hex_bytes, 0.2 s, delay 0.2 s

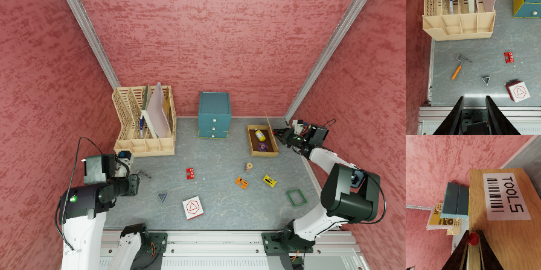R 393 620 518, -54 35 76, 52 85 -2, 15. L -263 565 223, 0 86 51, 100 0 0, 40. Camera 799, 1 78 63, 100 -1 0

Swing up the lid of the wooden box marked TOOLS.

800800800800800800E3F80080080080080080093D
